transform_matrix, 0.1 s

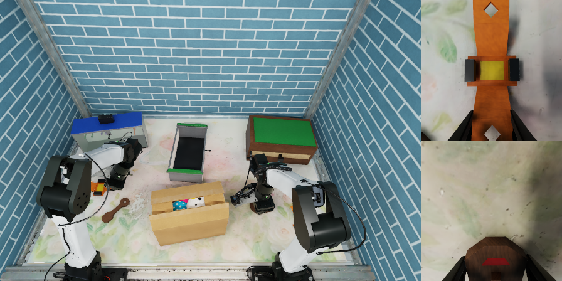R 254 -256 18, 0 0 -100, 99 17 0, 62. L 332 329 33, 0 52 -85, 100 0 0, 39. Camera -132 -48 875, 64 -2 -77, -1 -100 2
right matrix: -0.166 0.986 0.004 0.254 0.986 0.166 -0.002 -0.256 -0.002 0.004 -1.000 0.018; gripper: 0.062
left matrix: 0.002 1.000 -0.002 0.332 0.854 0.000 0.520 0.329 0.520 -0.003 -0.854 0.033; gripper: 0.039

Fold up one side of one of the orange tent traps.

right matrix: -0.166 0.986 0.002 0.254 0.986 0.166 -0.002 -0.256 -0.002 0.002 -1.000 0.018; gripper: 0.027
left matrix: 0.001 1.000 -0.002 0.333 0.854 0.000 0.520 0.329 0.520 -0.002 -0.854 0.033; gripper: 0.000
